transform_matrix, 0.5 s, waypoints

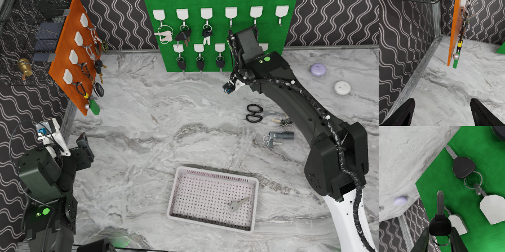R 566 -91 162, 72 -21 -66, 62 63 47, 25. L 279 399 217, 86 28 -44, 31 -95 0, 68. Camera -3 -1 868, 44 13 -89, 7 -99 -11
right matrix: -0.321 0.617 0.719 0.566 0.746 0.632 -0.209 -0.091 -0.584 0.469 -0.663 0.162; gripper: 0.025
left matrix: 0.417 0.308 0.855 0.279 0.138 -0.951 0.275 0.399 0.898 0.004 -0.439 0.217; gripper: 0.068

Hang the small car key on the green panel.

right matrix: -0.313 0.614 0.725 0.578 0.745 0.632 -0.213 -0.090 -0.589 0.473 -0.655 0.154; gripper: 0.021
left matrix: 0.416 0.319 0.852 0.279 0.136 -0.948 0.288 0.400 0.899 -0.004 -0.438 0.216; gripper: 0.067
